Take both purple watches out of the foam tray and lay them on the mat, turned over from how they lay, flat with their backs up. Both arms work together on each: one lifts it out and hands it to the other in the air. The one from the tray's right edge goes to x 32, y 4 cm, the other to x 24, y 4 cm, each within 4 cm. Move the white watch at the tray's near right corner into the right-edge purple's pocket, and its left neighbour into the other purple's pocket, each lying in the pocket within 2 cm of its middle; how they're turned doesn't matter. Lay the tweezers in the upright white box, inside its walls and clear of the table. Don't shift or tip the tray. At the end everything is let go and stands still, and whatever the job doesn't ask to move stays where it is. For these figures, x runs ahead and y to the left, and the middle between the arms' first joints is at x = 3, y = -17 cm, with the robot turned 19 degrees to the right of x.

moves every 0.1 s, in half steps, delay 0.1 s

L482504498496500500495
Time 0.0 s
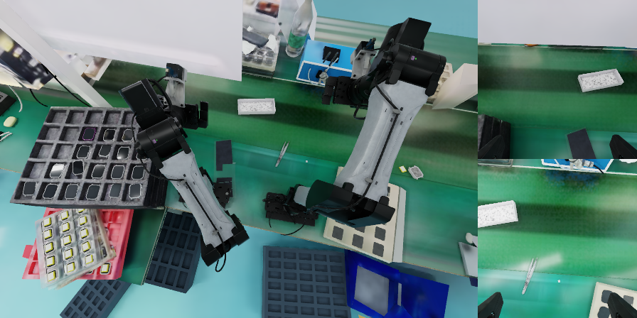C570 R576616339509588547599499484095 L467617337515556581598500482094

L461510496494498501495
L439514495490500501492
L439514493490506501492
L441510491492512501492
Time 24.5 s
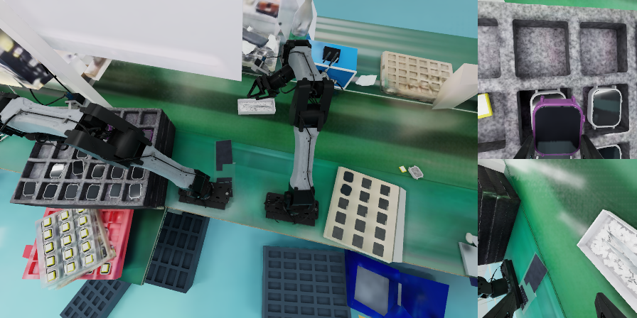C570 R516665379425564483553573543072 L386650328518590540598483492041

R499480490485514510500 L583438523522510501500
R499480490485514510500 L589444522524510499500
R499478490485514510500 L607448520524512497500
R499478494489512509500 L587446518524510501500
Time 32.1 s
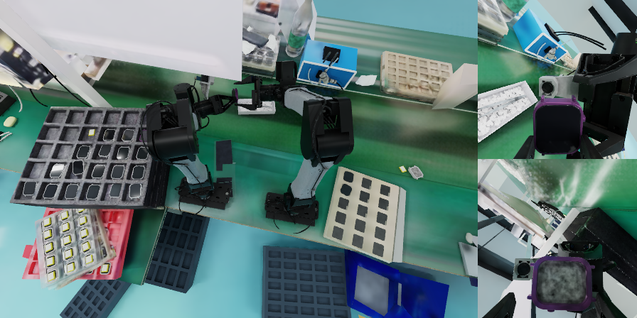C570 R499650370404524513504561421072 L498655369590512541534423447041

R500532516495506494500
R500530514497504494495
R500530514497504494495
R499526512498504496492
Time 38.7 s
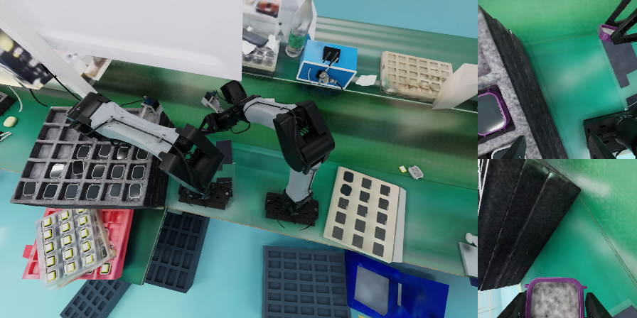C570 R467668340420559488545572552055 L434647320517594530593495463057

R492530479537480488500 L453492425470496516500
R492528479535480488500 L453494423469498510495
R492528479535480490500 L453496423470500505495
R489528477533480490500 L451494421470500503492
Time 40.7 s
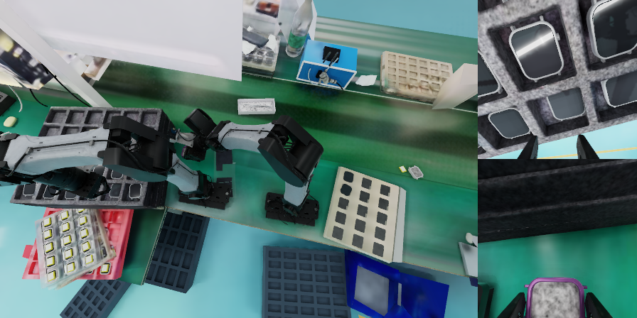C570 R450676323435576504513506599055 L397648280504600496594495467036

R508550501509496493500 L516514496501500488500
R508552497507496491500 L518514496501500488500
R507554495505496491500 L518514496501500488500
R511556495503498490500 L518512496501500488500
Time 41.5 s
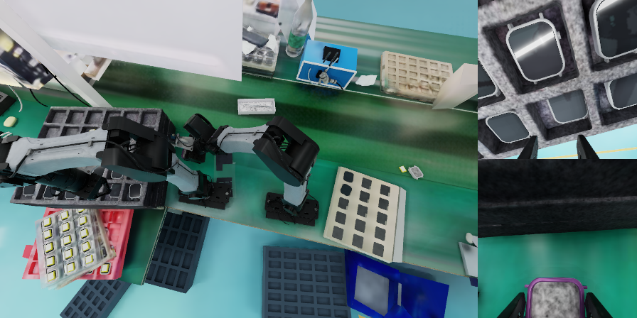C570 R449680323435576507510499599055 L397650279505600496594494467036

R514542496499500492500 L516504500499500490500
R512540497499500492500 L512500501499500494500
R513540494497500490500 L508500501
R513542494497500490500 L504500500
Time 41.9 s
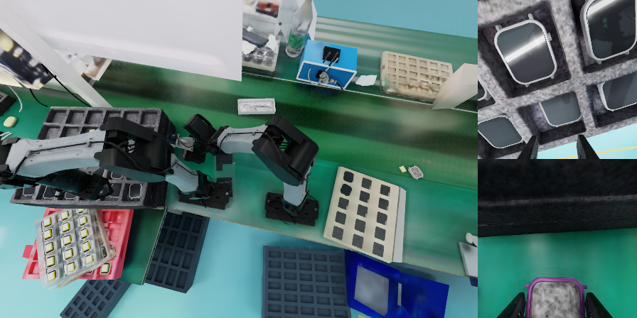C570 R449681323435575508510498599055 L398650279508600496594491467036

R513536494497500492500
R510524497497500494500
R504508500
hold
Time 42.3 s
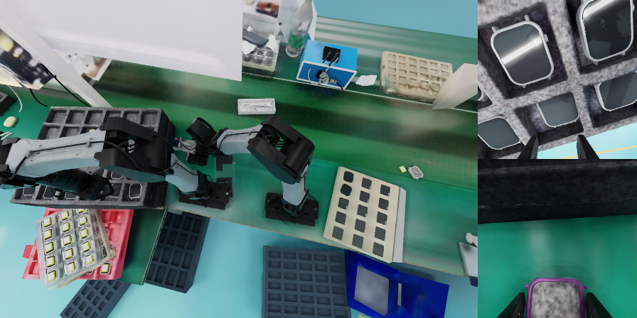C570 R451686322438578506510500599055 L399650279509600496594490467036

R498496502
R498496502
R498496502
R498496502
R498496502
R498496502
R498496502
hold
R498498502
R498496502
R498496502
hold
R498496500
R498498500
hold
R498512502 L498512500
R496526502 L496524498
R496530500 L494528499497500494500
R500532498 L490526499495500493500
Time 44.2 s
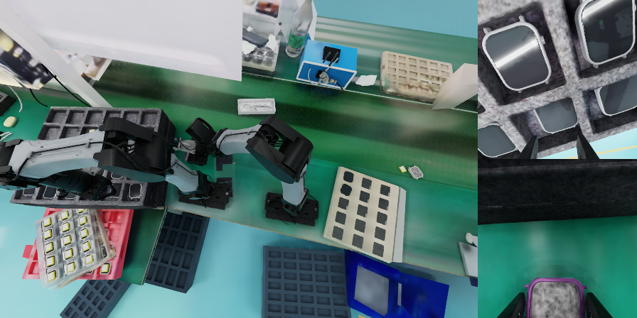C570 R451687323438578507510499600055 L400653279511599496594488467036

R502522498 L490524499495500489500
R504516498 L492522499492498487500
R506516495500500498514 L492510501495498493500
R507516495500500498514 L494498503
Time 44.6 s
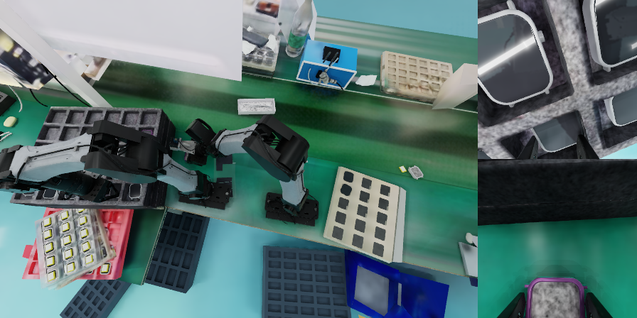C570 R450688323437577507510499599057 L399658278519598494592480467036

R509518493498500496509 L494496503
R511518493 L494494503
R511518493 L494494503
R509512495 L494494503
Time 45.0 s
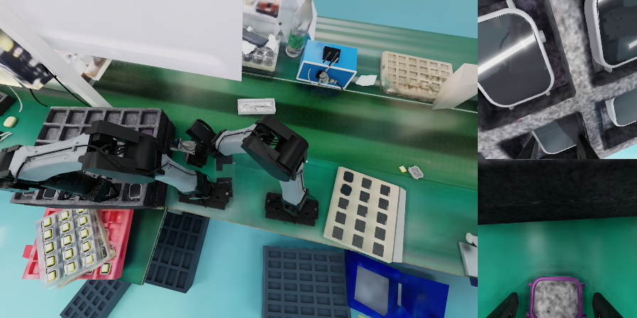C570 R450689323437577507510499600068 L399658278520598494592479468036

R504506498 L504494504
L515494504
L516496502
L516496502
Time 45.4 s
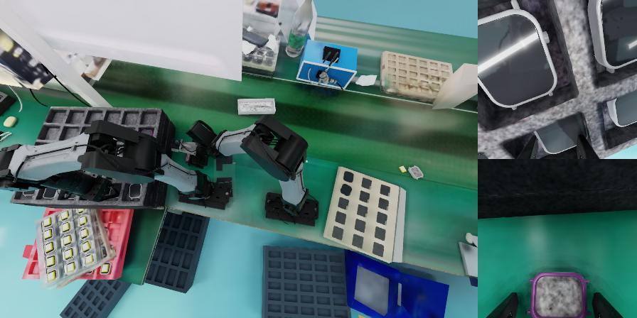C570 R451691323438578507510499600068 L399658278520598493593479468036

R504490500 L514496502
R508480501 L512496503
R520458502500500500505 L512496503
R530432503500500502505 L512496503
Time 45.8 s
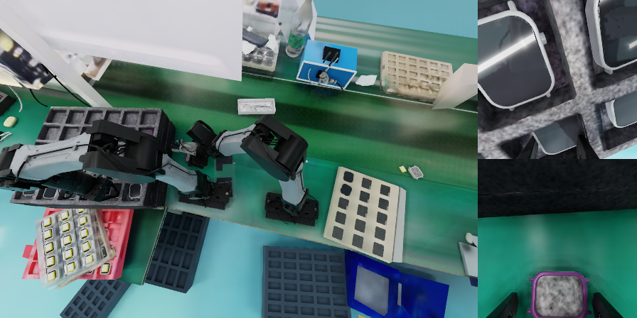C570 R451691322438579506510500600069 L399658278519598493593480468036

R547414509493504505500 L513492505
R562412515487510508500 L511490505
R551442506485506506500 L511490505
R562464499476510505500 L511492509
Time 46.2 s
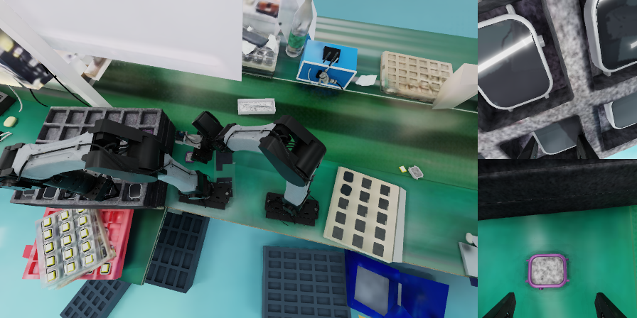C570 R458680326437577508515501599072 L400658278518598493593481468036

R568472496468512506500 L512492513
R568470494467512508500 L512492515
R569456504465516512500 L512492517
R569454502463516514500 L512494519
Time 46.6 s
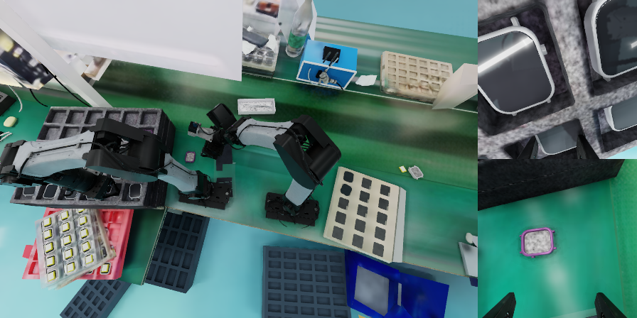C570 R468678329436577504523513596072 L400658280518598492593481468036

R564460495465514514500 L512494517
R568460494463514514500 L512494513
R570458494461514515500 L509496509
R562458493463514514500 L509496507
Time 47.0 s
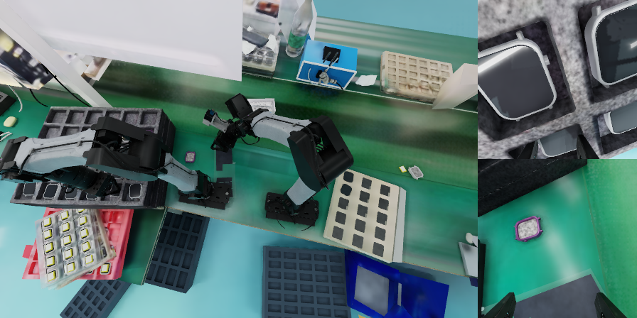C570 R480674334433574501533529590072 L400657281518598492593481468036

R566454494463514514500 L509496507
R564448497466514516500 L509496507
R554444500470512516500 L509496507
R557440505470512518500 L509496507
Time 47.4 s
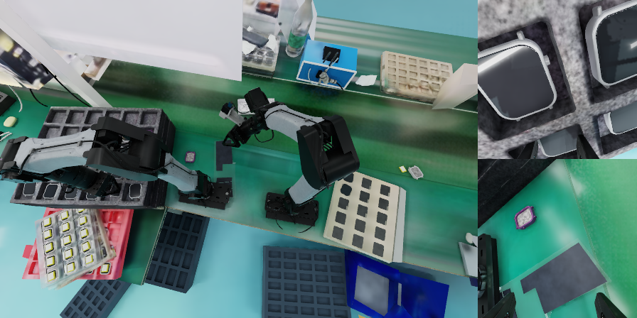C570 R493673336430571496542546578072 L400657281518598492593481469036

R561440503470512518500 L509496507
R552448498472510517500 L509496507
R548460494470508516500 L498496502
R537466490470506516500 L488496497
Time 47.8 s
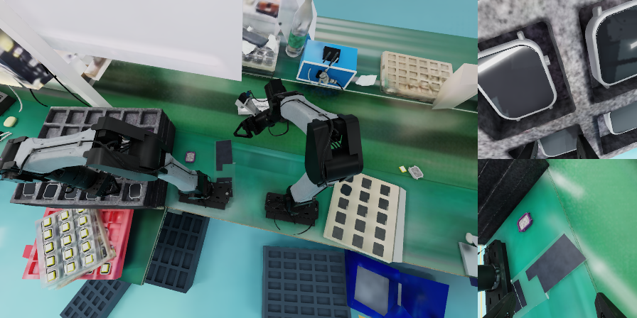C570 R504667341426567497547556568072 L400657281518598492593481469036

R521468488477502513500 L488496497
R506470485485500512500 L488500497
R496472484491498509500 L485508492
R492474487495496509500 L483496490
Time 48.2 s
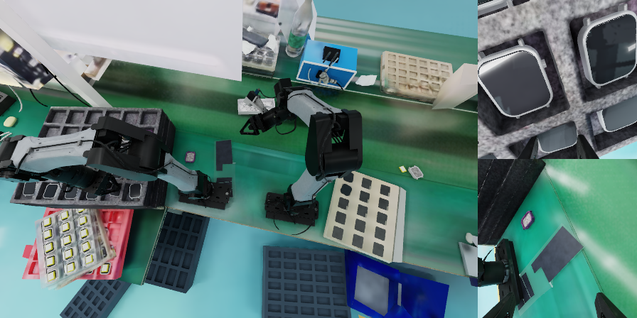C570 R509666341424565493548563561072 L401656282519598494593480469036

R493474491497498508500 L483486490
R491474493497498508500 L483486490
R493478495497498506500 L482492482505496511500
R496484496 L485500476510494517500
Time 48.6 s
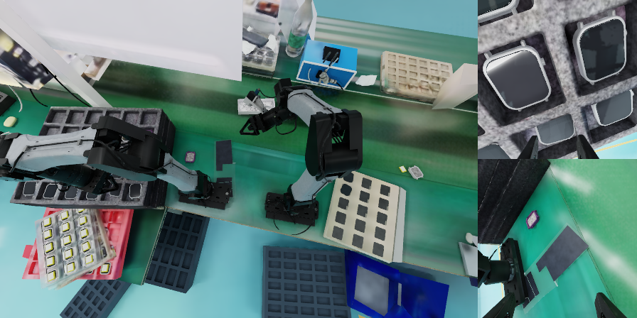C570 R508664340423563492546565560072 L401653283520598495593480469036

R498490496 L483502476510494519500
R500498496 L479500472511494525500
L471500475514494531500
L469502473514494531500
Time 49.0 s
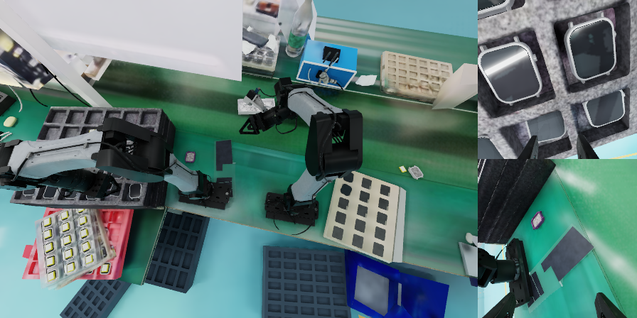C570 R508663339422561490545567559072 L403652281516599503595485472036

L465504478507496527500
L464508484503500522500
L464514486500502516500
L466516484498502514500
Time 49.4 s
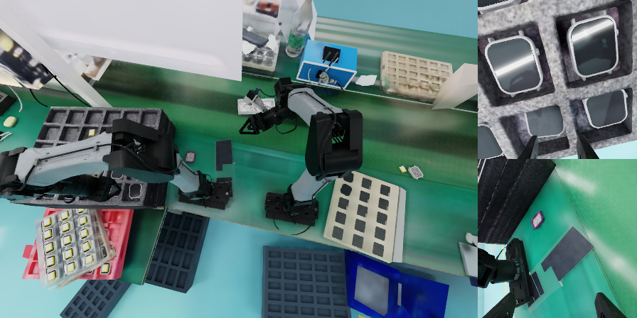C570 R508663339422561490545567559072 L403652280509599509596493474036

L468512482495500513500
L468510482495500513500
L470506481495500513500
L470506481495500513500
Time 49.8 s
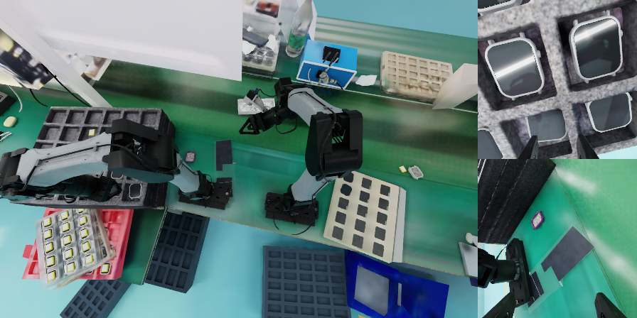C570 R508663339422561490545567559072 L403653280509599510596494474036

L470506481495500513500
L474506483495500511500
L480506486495500507500
L487506489
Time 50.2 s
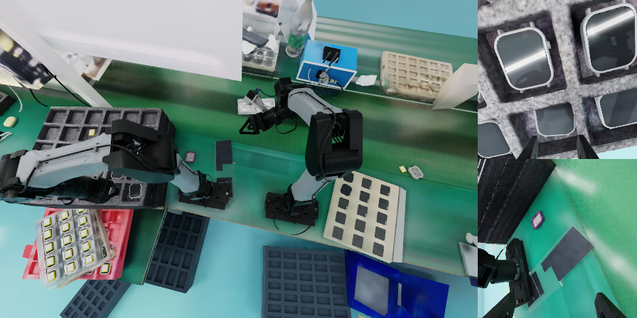C570 R508663339422561490545567559072 L401653279505599509597497474036

L493504493
L497504494
L502504496
hold
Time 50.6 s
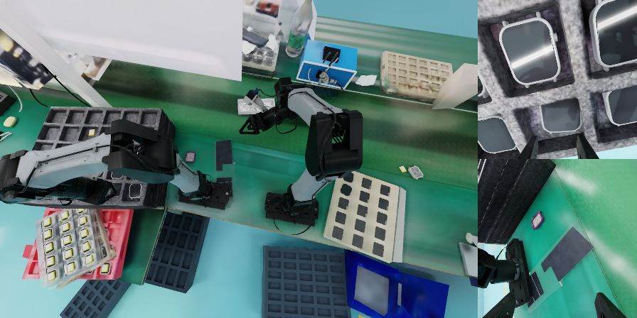C570 R508663340422561490545567560072 L399653278503600508597499474036

hold
hold
hold
L499498506489510493500
L495498513476518487500
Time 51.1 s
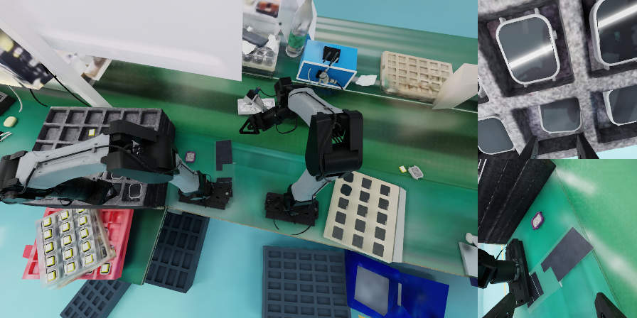C570 R508663340422561491545566560072 L399654278504600507597498474036

L495504511476516483500
L499508510482510482500
L506514497488500481500
L507514495490498481500
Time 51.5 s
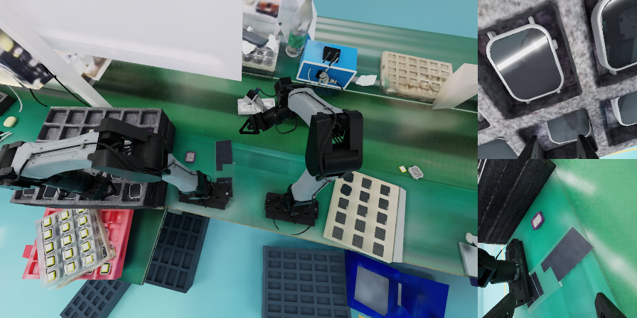C570 R508663340422561491545566560072 L398656280512599497593488465036

L504506500492498487500
L502500500493498495500
L508496503
L519496504
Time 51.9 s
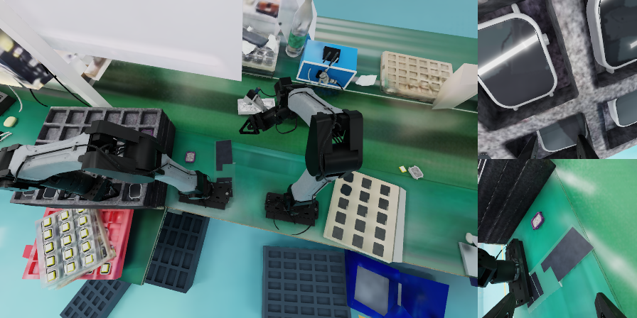C570 R508663340422561491545566560072 L399658278519598494592480467036

L517496506
L517496506
L515496506
L513496507
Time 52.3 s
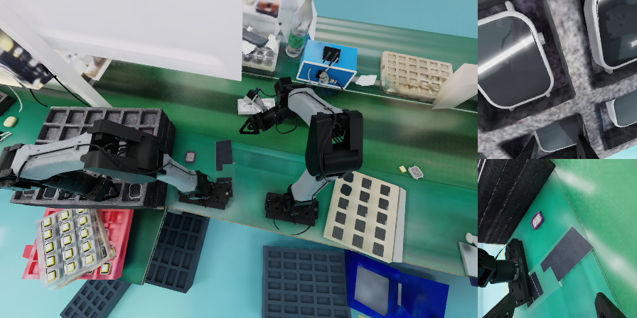C570 R508663340422562491545566560072 L399658278518598493592481467036

L513496507
L513496507
L513492509
L515490510
L514490517
L515490522
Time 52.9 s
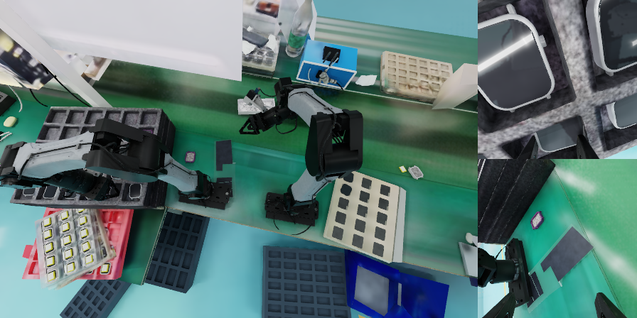C570 R508663340422562491545566560072 L399658279517598492593481468036

L515492524
L513492527504498496500
L512492519504498496500
L512494515506498495500
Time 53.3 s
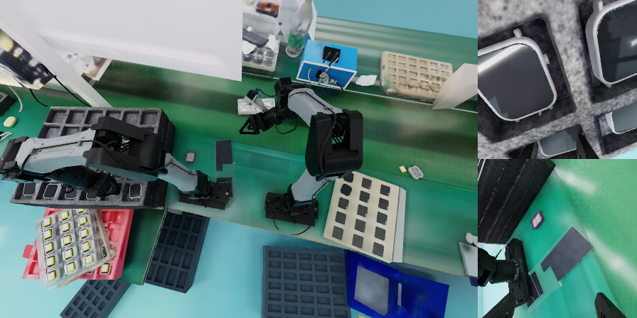C570 R508663340422562491545566560072 L400658281517598491592480467036

L512494515506500495500
L512494515506500495500
L512494515506500495500
L512494515506500495500
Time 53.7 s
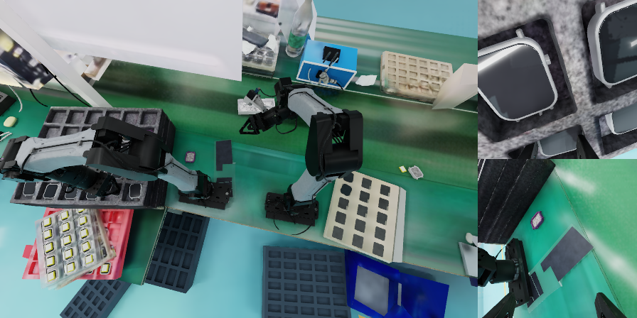C570 R508663340422562491545566560072 L400658281517598490593480469036

L499494510506502495500
L489494505506502497500
L489494505506502497500
L488500501506502497500
